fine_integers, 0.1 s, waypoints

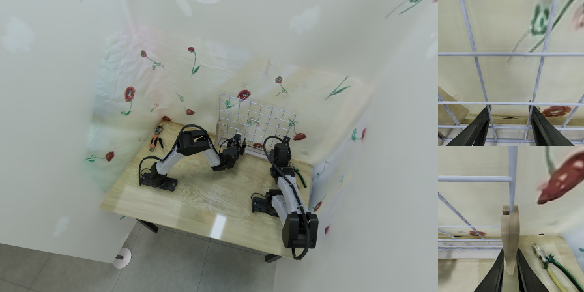R 266 -305 142, 86 -13 -50, -15 -99 0, 16. L 337 -78 96, 99 -14 -2, -14 -99 0, 55. Camera -369 -120 989, 57 13 -81, 23 -97 0
26599,-30470,14201,26459,-2070,15350,1643,33678,-7839,9636,21662,-1557,21294,5535

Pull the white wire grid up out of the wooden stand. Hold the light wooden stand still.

26551,-30288,14104,26464,-2076,15349,0,33731,-7821,11809,21597,-1589,21290,1436
